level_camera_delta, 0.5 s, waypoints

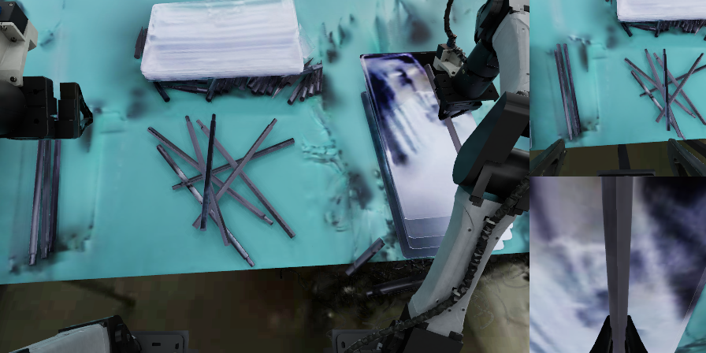R 376 630 443, 0 100 -1, 99 0 11, 12. L -274 405 275, 3 89 45, 100 -3 1, 93. Camera 709, 1 90 43, 100 -1 0

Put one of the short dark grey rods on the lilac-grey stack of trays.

R501499502501500499488
